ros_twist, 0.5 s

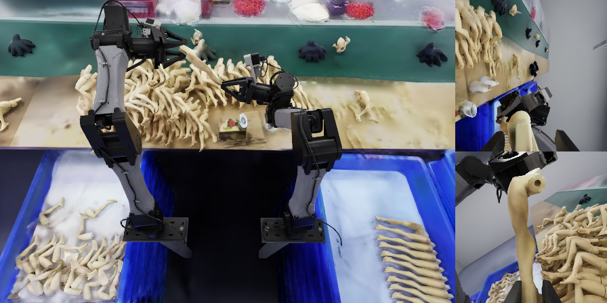R 406 0 262, 14 98 11, 83 -6 -55, 20. L 465 130 355, 33 -91 -26, 5 -26 96, 46. Camera -162 -7 884, 46 0 -89, 0 -100 1

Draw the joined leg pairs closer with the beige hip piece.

right_twist: {linear: {x: 0.000, y: 0.000, z: 0.000}, angular: {x: 0.00, y: 0.00, z: 0.00}}
right_gripper: {position: 0.000}
left_twist: {linear: {x: -0.003, y: -0.001, z: 0.003}, angular: {x: 0.01, y: -0.01, z: 0.00}}
left_gripper: {position: 0.041}
